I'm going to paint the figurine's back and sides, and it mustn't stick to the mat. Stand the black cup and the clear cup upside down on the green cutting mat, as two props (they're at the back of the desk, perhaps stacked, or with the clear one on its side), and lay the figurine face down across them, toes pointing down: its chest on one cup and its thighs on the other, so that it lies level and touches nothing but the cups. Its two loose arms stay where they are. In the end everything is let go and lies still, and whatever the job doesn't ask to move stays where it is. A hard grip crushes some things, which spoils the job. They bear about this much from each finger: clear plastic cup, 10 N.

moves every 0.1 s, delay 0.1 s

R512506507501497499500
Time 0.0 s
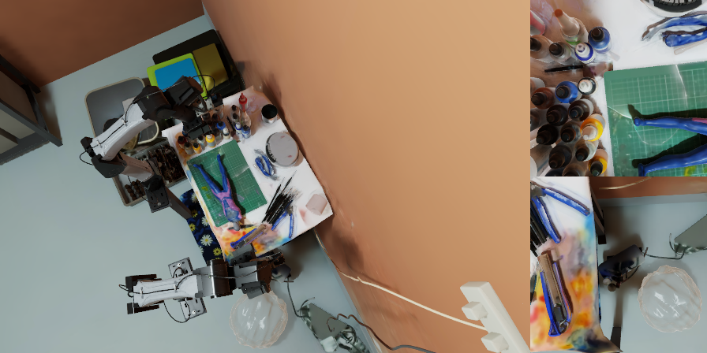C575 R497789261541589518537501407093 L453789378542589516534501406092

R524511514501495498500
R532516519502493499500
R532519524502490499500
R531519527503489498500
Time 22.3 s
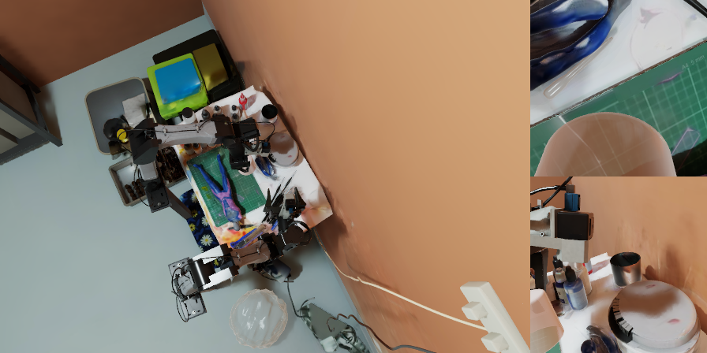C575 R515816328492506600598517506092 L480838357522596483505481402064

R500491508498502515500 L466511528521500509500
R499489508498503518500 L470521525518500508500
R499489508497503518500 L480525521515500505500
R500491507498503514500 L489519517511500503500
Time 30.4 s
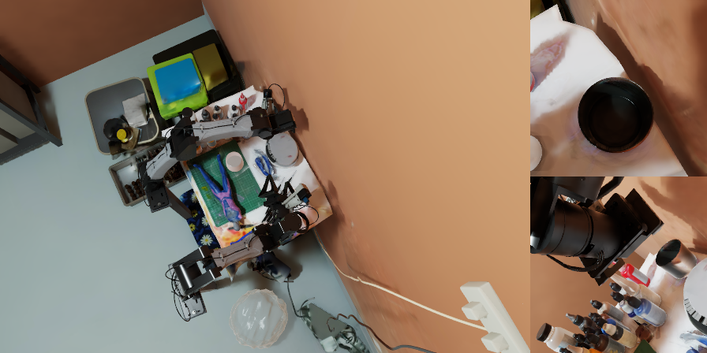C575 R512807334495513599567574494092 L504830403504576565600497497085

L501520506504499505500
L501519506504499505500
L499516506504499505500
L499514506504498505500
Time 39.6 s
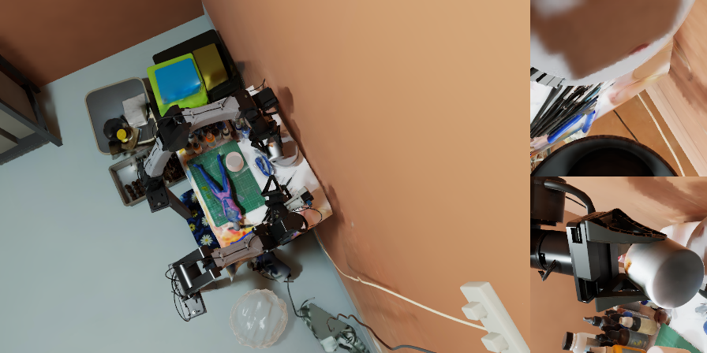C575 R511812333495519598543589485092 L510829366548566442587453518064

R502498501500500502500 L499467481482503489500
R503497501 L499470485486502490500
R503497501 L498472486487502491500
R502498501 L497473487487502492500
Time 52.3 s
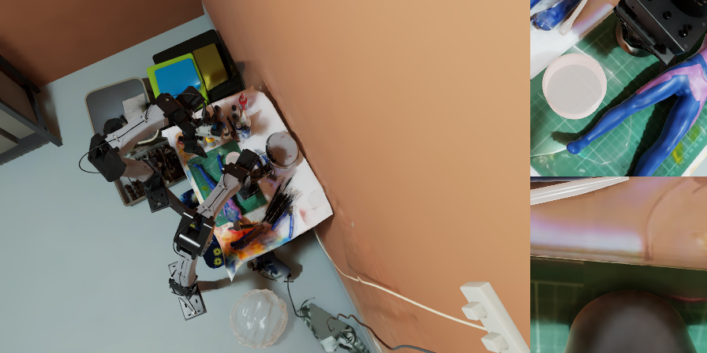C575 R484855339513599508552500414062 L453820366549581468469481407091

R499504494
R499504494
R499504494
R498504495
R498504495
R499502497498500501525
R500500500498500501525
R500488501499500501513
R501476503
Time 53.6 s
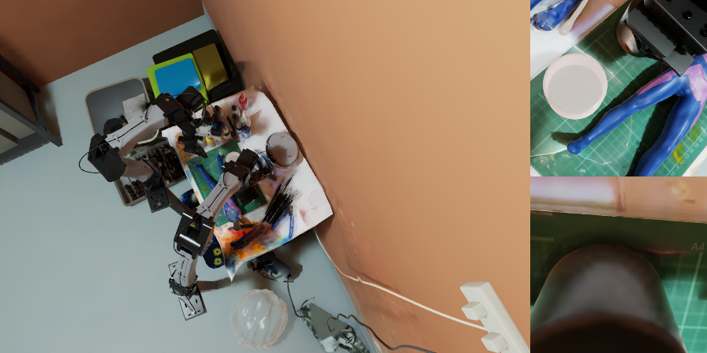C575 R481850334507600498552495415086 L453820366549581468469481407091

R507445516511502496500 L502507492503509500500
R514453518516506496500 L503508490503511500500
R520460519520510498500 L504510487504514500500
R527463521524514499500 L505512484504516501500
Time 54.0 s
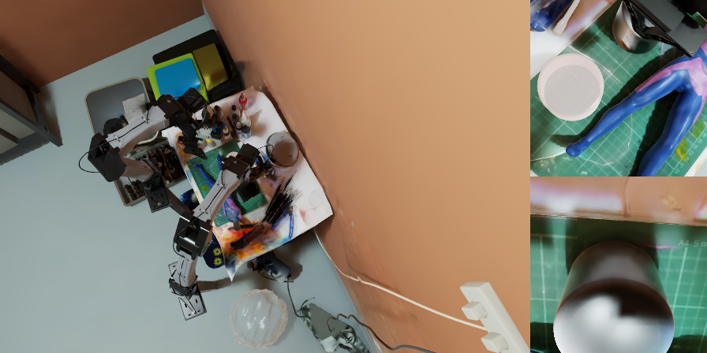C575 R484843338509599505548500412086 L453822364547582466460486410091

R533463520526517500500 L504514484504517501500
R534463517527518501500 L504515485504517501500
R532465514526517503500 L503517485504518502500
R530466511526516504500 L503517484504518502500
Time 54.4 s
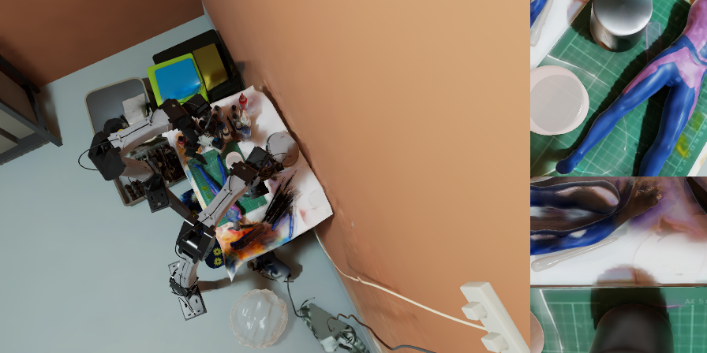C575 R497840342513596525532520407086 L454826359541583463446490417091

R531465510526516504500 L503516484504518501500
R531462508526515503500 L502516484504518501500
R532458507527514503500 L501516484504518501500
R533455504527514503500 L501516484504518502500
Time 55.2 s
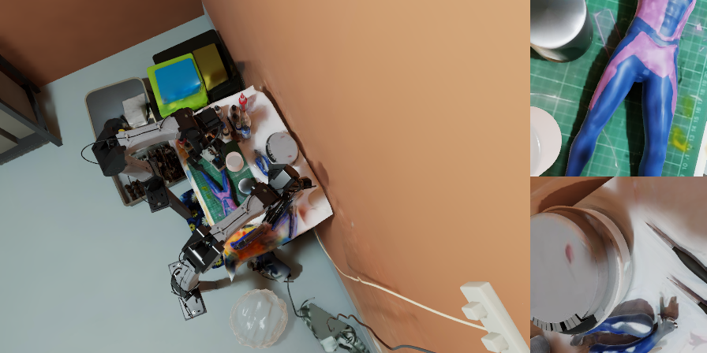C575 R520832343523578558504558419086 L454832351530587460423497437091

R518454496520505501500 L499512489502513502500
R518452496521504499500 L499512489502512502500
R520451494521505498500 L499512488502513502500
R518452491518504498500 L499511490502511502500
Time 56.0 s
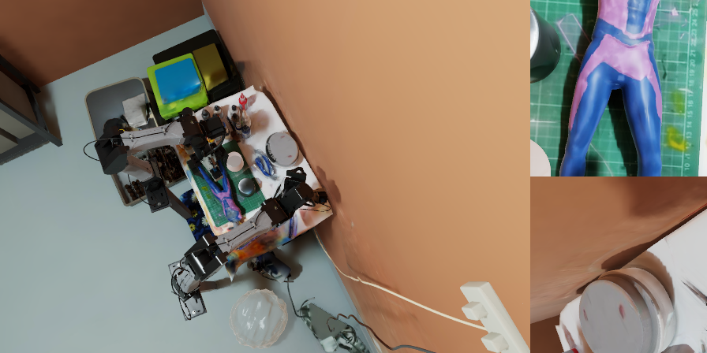C575 R532824338530562572494577436086 L454836347523588459413500451091

R506460496511500496500 L499508494500506502500
R506460495511500496500 L499508493500506502500
R506460495511500496500 L499507493500506502500
R505460495511500496500 L499507493500506502500
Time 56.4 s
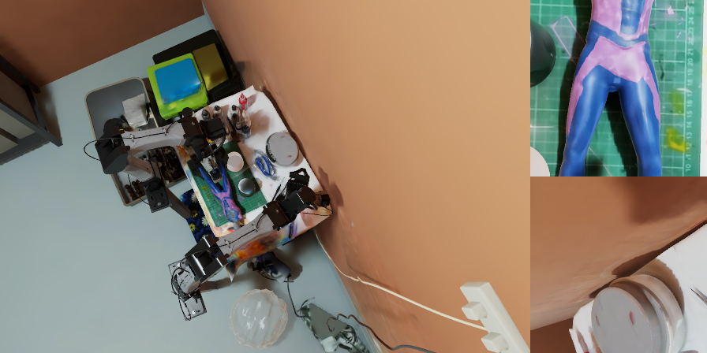C575 R534823337531559574493579439086 L454836346522588459412501453091

R503462497509500496500 L499507495500505503500
R501463498508499496500 L499506495499504503500
R501464498507499495500 L500506496499503503500
R500464498507499495500 L500505496499503502500
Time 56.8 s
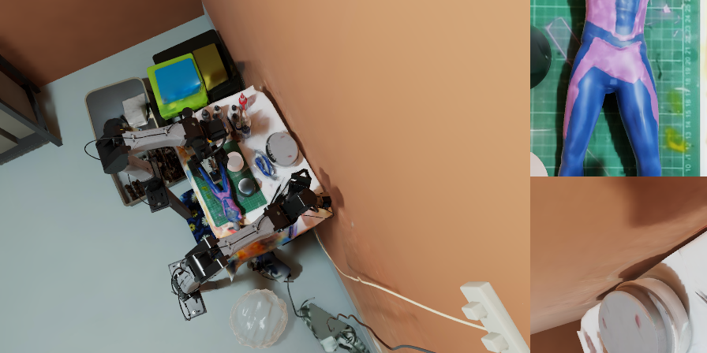C575 R534822337531558575492581441086 L454837346521589459411500455091

R501464498507499495500 L500503496
R501464498506499495500 L500501498
R501468499506499495500
R501478501504499497500
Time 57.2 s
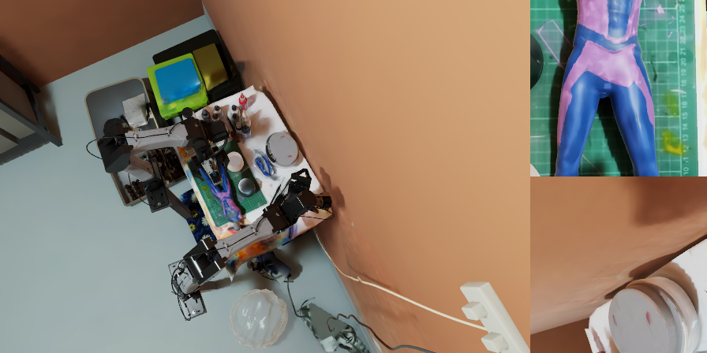C575 R534816336533554577494583444086 L454838345519589458410499457091

R502488502
R502495501
R502497501
hold
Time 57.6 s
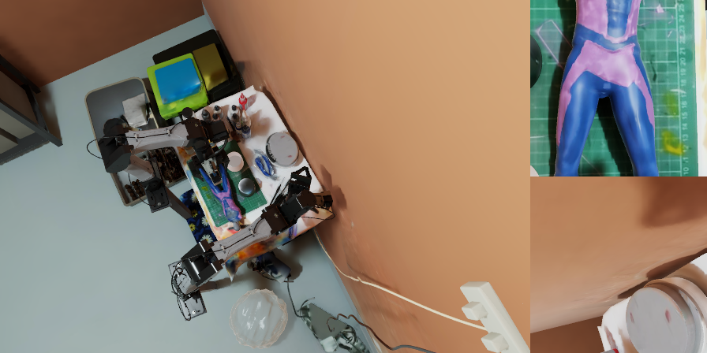C575 R534813337533552579496584446086 L454838345519589458410499457091

hold
R501502500
R501503500
R501504500
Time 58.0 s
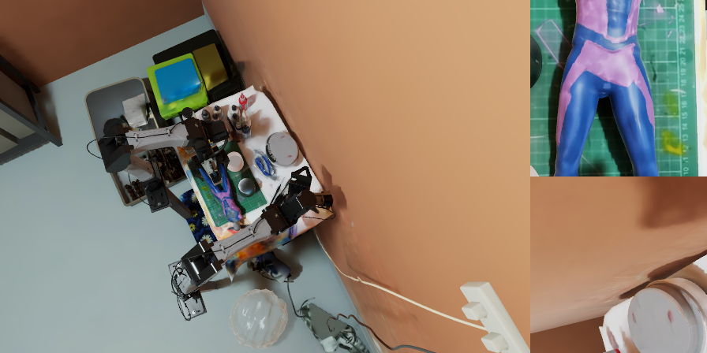C575 R535812337533552579496584447086 L454838345519589458410499457091

R501503500
R501504500
R501504500
R501503500
R501503500 L505512493500501500495
R501503500 L510524487500502500495
R501504500 L507527486
R501504500 L501531484499499505500
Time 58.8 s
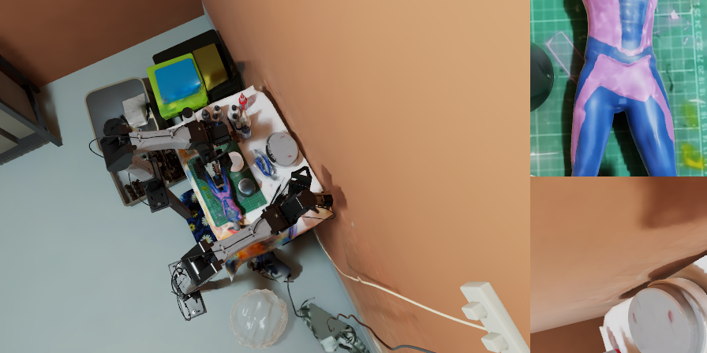C575 R535812337533551579496584447086 L458843342520588458408502461087

R501504500 L503531485499499503500
R501504500 L500527487499499504500
R500504500 L497525489499498505500
R500503500 L498521491500497504500
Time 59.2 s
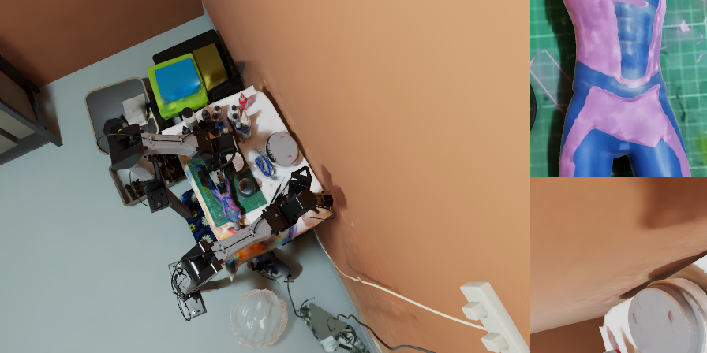C575 R535812337533551579496584447086 L461851338519588457407502463087

R500503500 L497521491500497504500
R500503500 L495516494500497504500
R500502500 L495515496500497504500
L496514497500498503500
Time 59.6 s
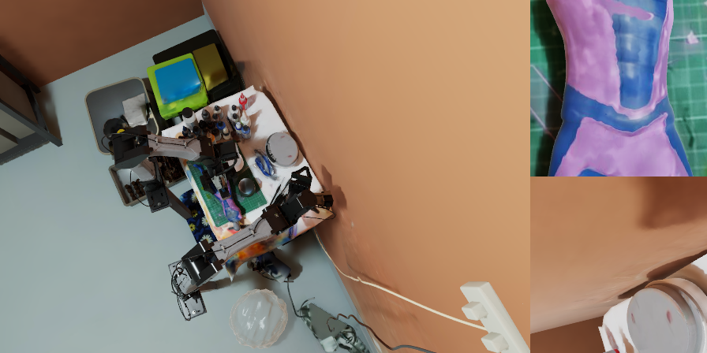C575 R535813337533552579496584446086 L461855335518588457407500462087

L497515497501498502500
L497514497
L497513497
L497513498501498502500
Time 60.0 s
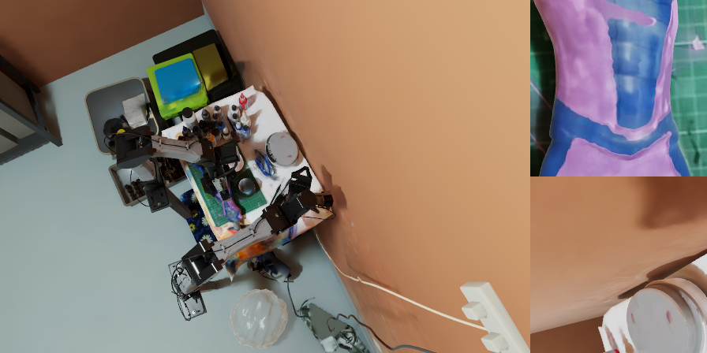C575 R535813337533552579496584446086 L462858334519588456407501462087

L496511499501498503500
L496508500501498503500
L495506501501498502500
L496505501
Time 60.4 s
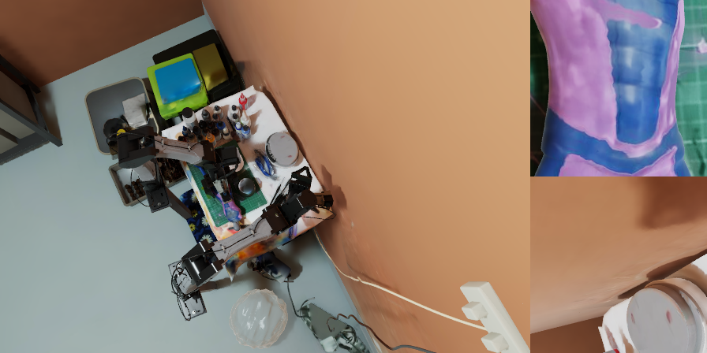C575 R535813337533552579496584446086 L462859333518588457408500462087

L496505501
L495505501
L496504501
L498503500
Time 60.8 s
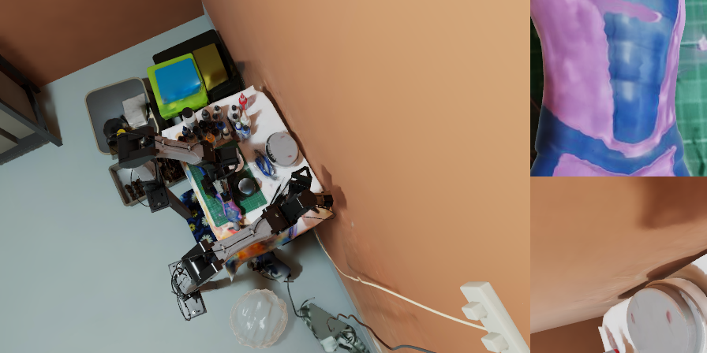C575 R535813337533552579496584446086 L461860334517589457408499461087

L499501500
hold
hold
hold
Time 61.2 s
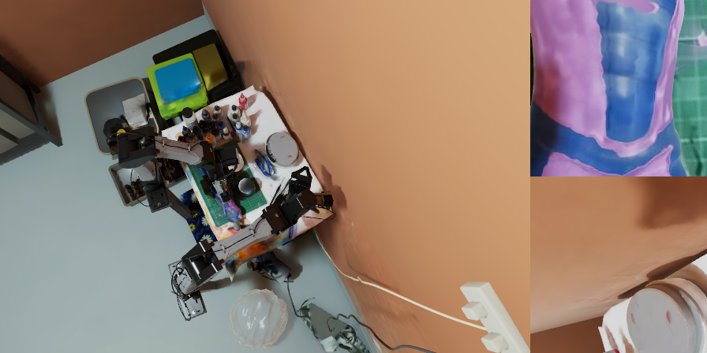C575 R535813337533552579496584446086 L460861334517589458408499460087

hold
L501499500500500500460
L501499500500500500460
L501499500500500500460
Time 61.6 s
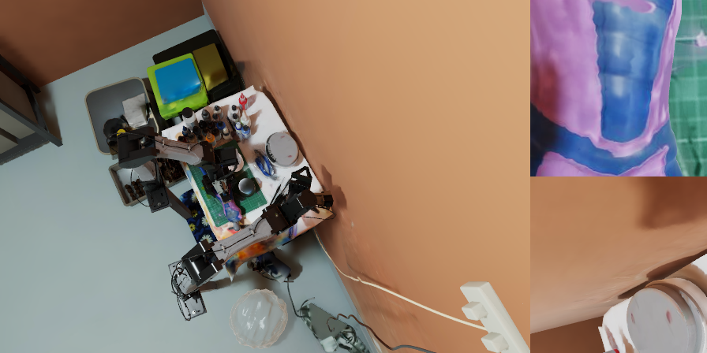C575 R535813337533552579496584446086 L460861334517589458408499460074

L501499500500500500460
L501499500500500500460
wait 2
R500497502503499499500 L499486499
R501493503506499499500 L497473498
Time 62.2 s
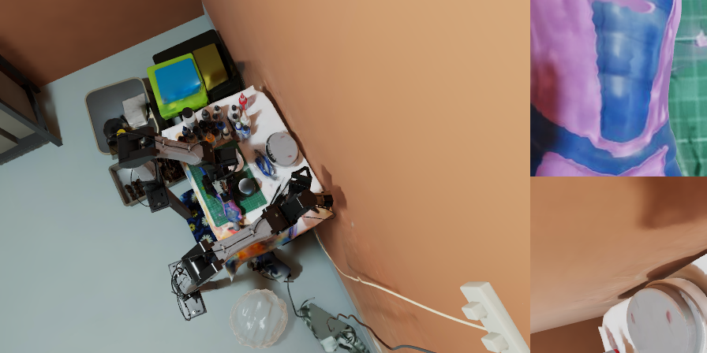C575 R535812337533551579497585447086 L460861334516589457408497460074

R501491504507498499500 L500459498
R498492503508497501500 L509447499500501492490
R498494502507497502500 L514457499499500491490
R496495502506497503500 L514458499499499492490
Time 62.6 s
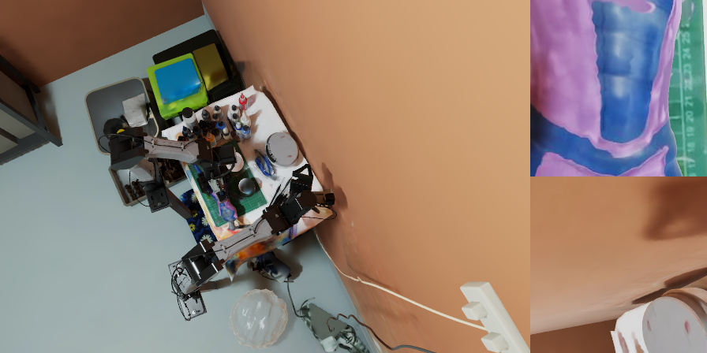C575 R536809338534544583501588453086 L457849333514590459408495460074

R497494502507496502500 L510455499498498494490
R497494502507496502500 L511454499498498493490
R496494502507496502500 L520458501496492490490
R496494503508496502500 L524466503494486491490
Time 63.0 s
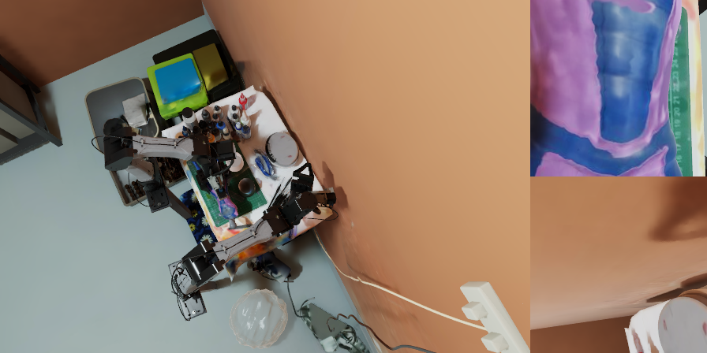C575 R537806339533538586503591458086 L459841334516590459409497458074

R495492503509495502500 L525472505491480492490
R494492503509494503500 L529473506489477490490
R493492502508494503500 L529471508487474490490
R493492502508494503500 L525472508485474491490
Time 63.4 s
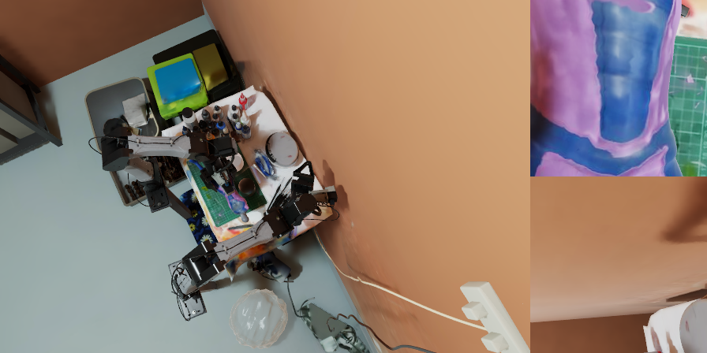C575 R537802340530529591507594467086 L466836336531586460420501440074

R492492502508493503500 L522474507484475493490
R492492502508493503500 L520475507482476493490
R491492502508493502500 L518476507481477494490
R490493501508492503500 L517475507480477494490
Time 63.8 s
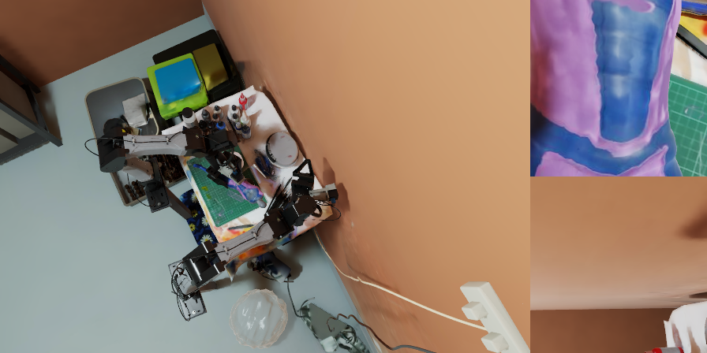C575 R535797342526519595511597477086 L475831340549577460440497420074

R489494501507492503500 L516472507479478494490
R489493500507492503500 L515471507478479493490
R488494500507492502500 L515469507477480493490
R488493500507491502500 L514468507476481493490
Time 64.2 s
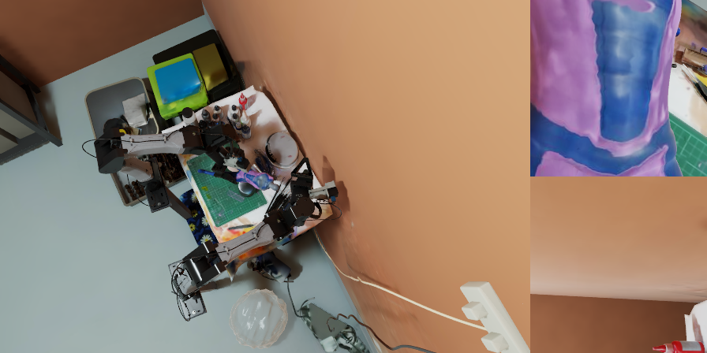C575 R533793342521512597514598485086 L481825343562568460456488411074

R487493500506491503500 L513467507476482493490
R486493500505491503500 L511466508475483493490
R485494500505491502500 L510465508474484493490
R485494499505491501500 L510464508474486493490
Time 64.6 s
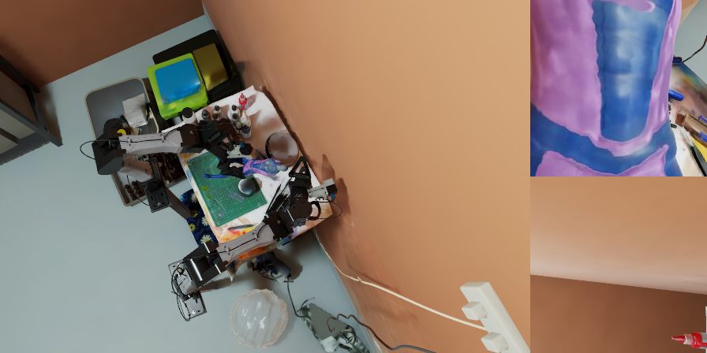C575 R530789343514504599516598494086 L487818346574554461473471408074

R484493499505490501500 L508464507473487493490
R483493499504490502500 L507463506473488493490
R482493499504490502500 L505462506472490494490
R481494498504490501500 L505462506472491494490
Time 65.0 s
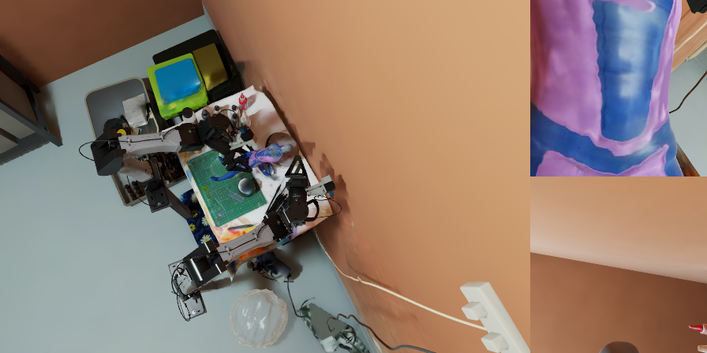C575 R527785343506497600520598501086 L492809348584538461482450415074

R480493498503490501500 L504462506472492493490
R479493499503490501500 L502463505472494494490
R478492499503490500500 L500464505471495495490
R476491499503489499500 L500463505471496495490
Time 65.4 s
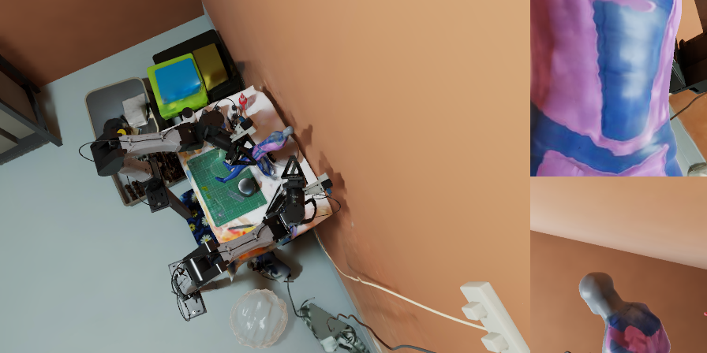C575 R523782343498492600522597508086 L495798350589520460484431429074

R475492499502489499500 L499465505471498495490
R474491499502489499500 L498467504471500496490
R479494499500492500500 L497480504478500499490
R479493500500492500500 L497485504479501501490
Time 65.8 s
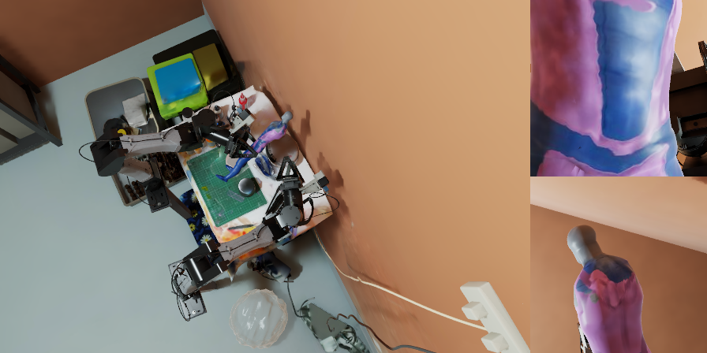C575 R518781342490490599524596512086 L496787350591501458478415451074

R478491500501492499500 L497486504481502500490
R477489500502492498500 L498483505483502498490
R480491501501493499500 L498489505487501500490
R480492501500493499500 L498493505489501501490
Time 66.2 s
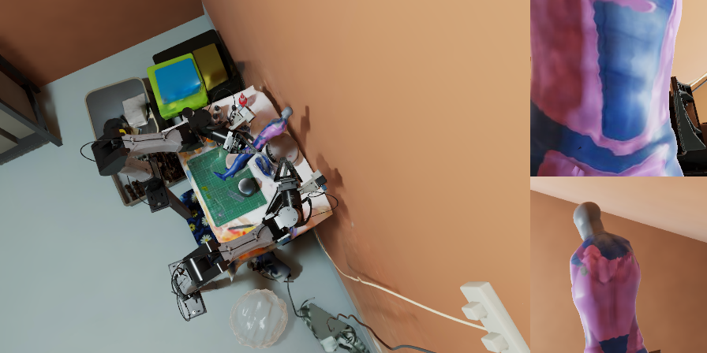C575 R515780341485489598525596515086 L496782350590493456476409466074

R480492501500494499500 L497492505491500499490
R480491501501494498500 L497489505491500498490
R480490501501494498500 L497490506491501498490
R480488501501494498500 L497490506491501499490
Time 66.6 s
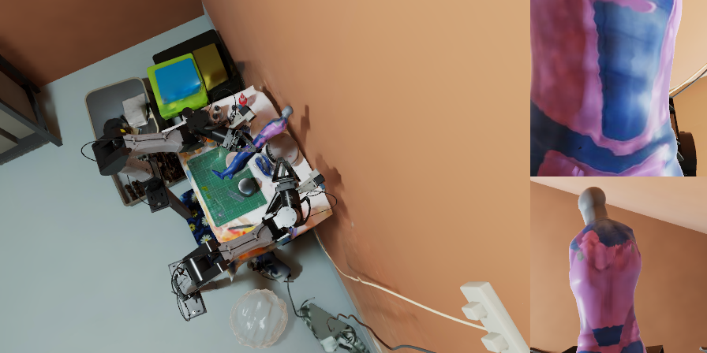C575 R514780342482489598525595516086 L495779349588487455474407476074

R480489500501494498500 L498492506492501499490
R482489500501495498500 L498494506495499499490
R484491501500496499500 L498497506497499499490
R485491501500496499500 L498498507
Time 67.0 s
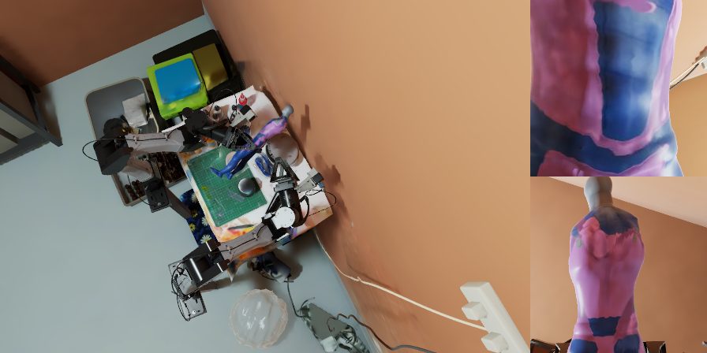C575 R512779341480488597526595517086 L495778349588485454474405482074

R485491501501497499500 L499497507
R486490501501497499500 L499497507501497498490
R486490501501497499500 L499497507502497498490
R488489500501498498500 L499497506502498498490
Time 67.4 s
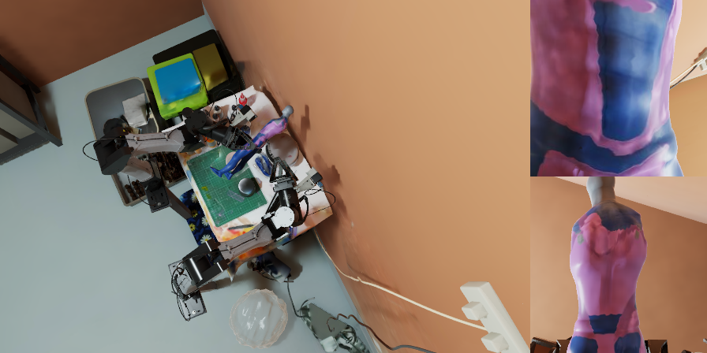C575 R510779342478488597525595517086 L495778350588484455474405483074

R491490498 L499497504502498498490
R495493498 L499498501
R498498499
R500502500
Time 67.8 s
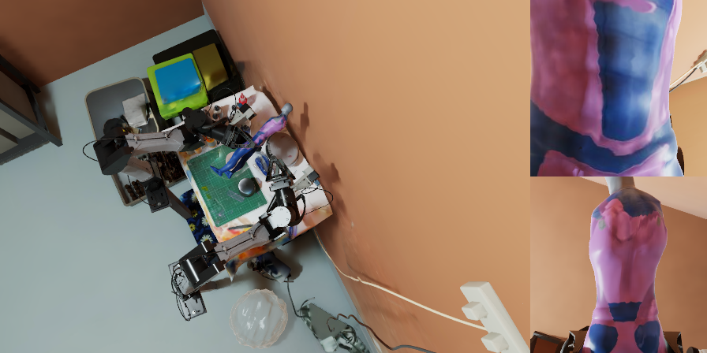C575 R509776342477488597526595518086 L495778351588484455474405482074

R501502501
L499498500
L499498500
L499498500
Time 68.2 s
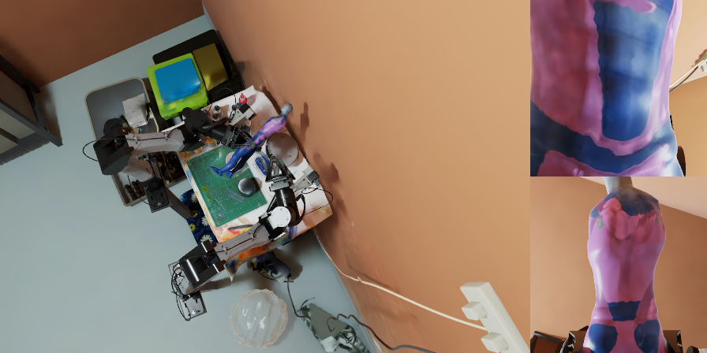C575 R509777342477488597526595518086 L495778351588484455473405481074

L500498500
L500498500
L499498500
L499498500
L499498499
R495500514 L499498499
R490498528499500501500 L499498499
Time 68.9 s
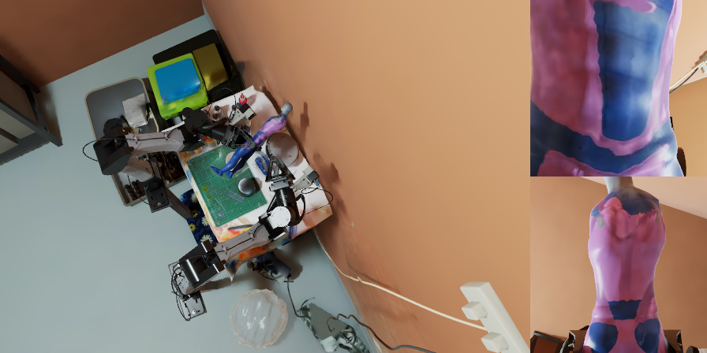C575 R508777342477489597525595517086 L495778351588484456473406481074

R490496529
R494489529502502497500
R500489528503504497500
R503493522503505498500
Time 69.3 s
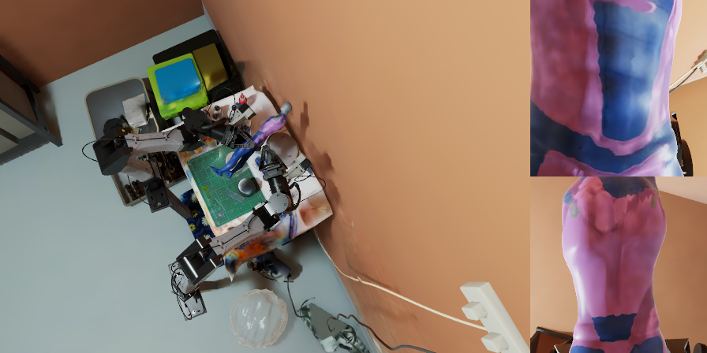C575 R501775353473489596525595518086 L495777351588484456473406481074

R505499523501504500500
R509504522500504502500
R509503523500504501500
R509504517500504501500
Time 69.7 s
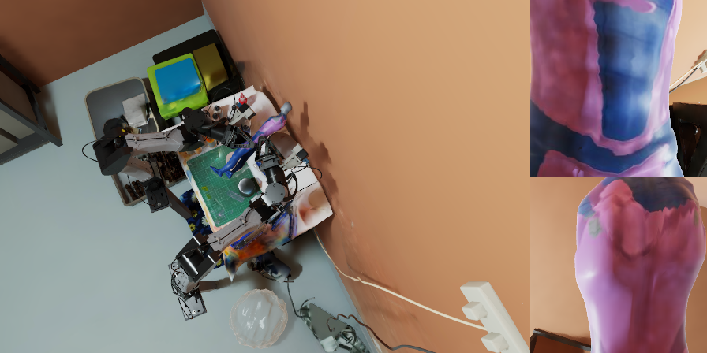C575 R500774359474489596525595518086 L495777351588484456473406481074

R509504515500504501500
R509504514500503501500
R509504514500503501500
R508505514499503501500
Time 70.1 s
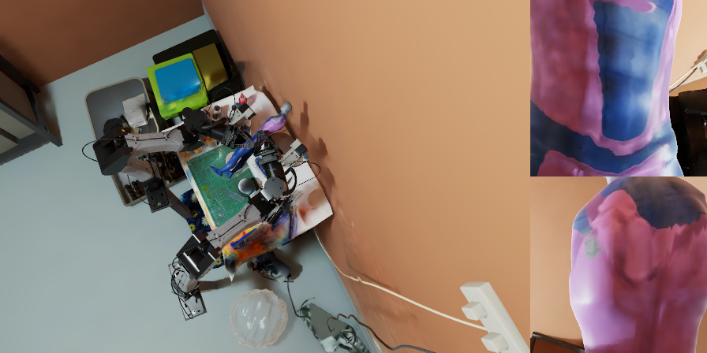C575 R499773361475489596526595518086 L495777351588484456473406481074

R508506514499503501500
R508505514
R508505513
R509506510
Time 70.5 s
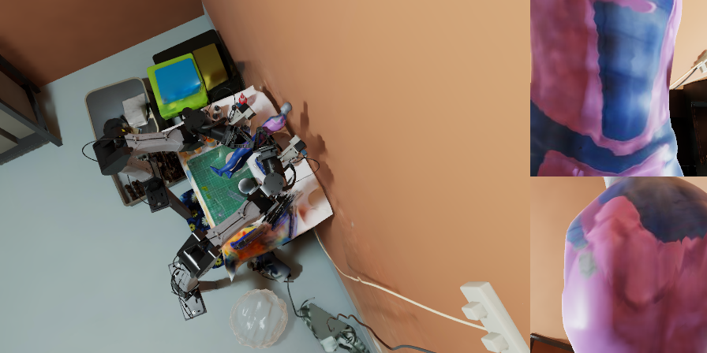C575 R499773364475489596526595518086 L495777351588484456473406481074

R510506508500503502500
R510507506
R510507506
R509506506
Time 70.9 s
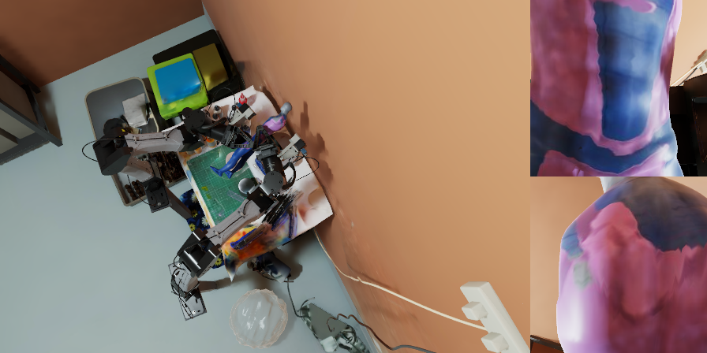C575 R499773365476489596526595518086 L495777351588484456473406481074

R509507506
R507505504
R504502502
R502498501
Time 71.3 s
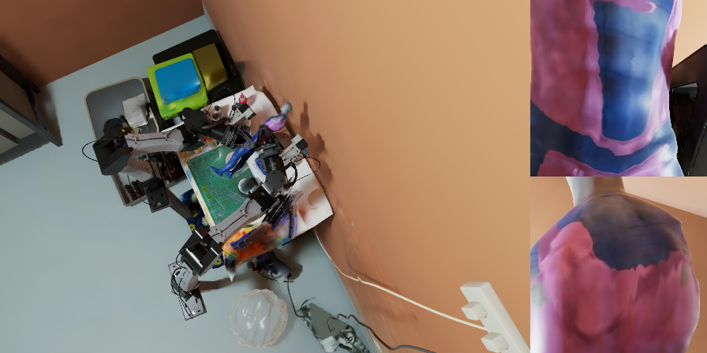C575 R501775366478489597525595517086 L495777351588484456473406481074

R501497500
hold
hold
hold
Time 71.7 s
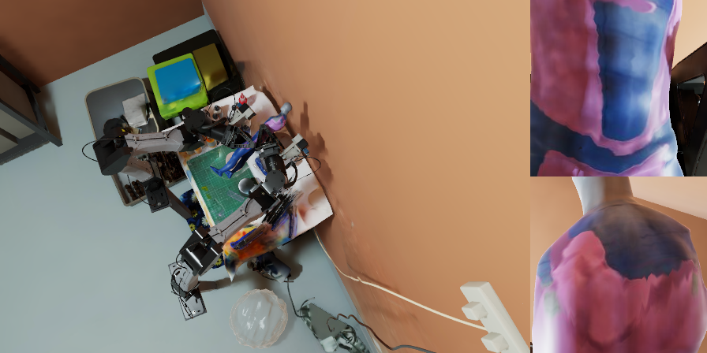C575 R501774366478489597525595517086 L495777351588484456473406481074

R500501500499499500460
R500501500500499500460
R499501500500499500460
R500503500499500500460
